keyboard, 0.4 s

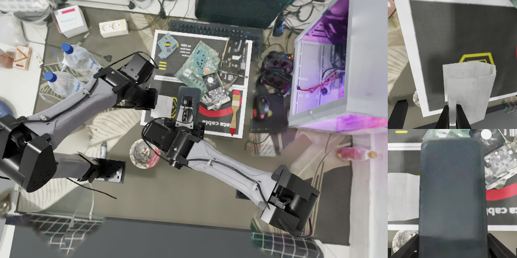R -18 728 95, 7 87 49, 99 -1 -12, 77. L -139 762 165, 25 97 -5, 96 -25 -12, 9. Camera 1028, 1 99 10, 100 -1 0

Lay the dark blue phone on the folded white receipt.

R> a50 f5 w5 x11 L> a2 r1 k1 l5 x9
